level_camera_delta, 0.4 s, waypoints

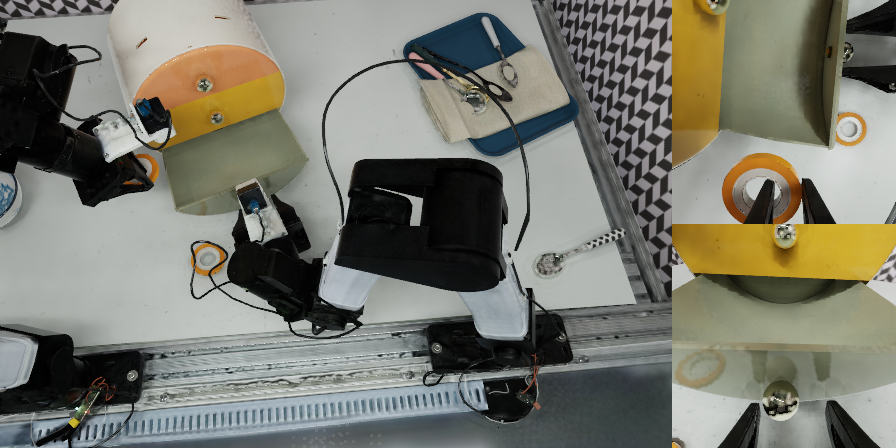R -126 664 333, -37 31 88, 91 -7 40, 50. L -278 571 336, 34 91 23, 49 4 -87, 18. Camera 713, -1 91 42, 100 1 0

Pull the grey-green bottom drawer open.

R492489501501500507500 L548525531508507530497
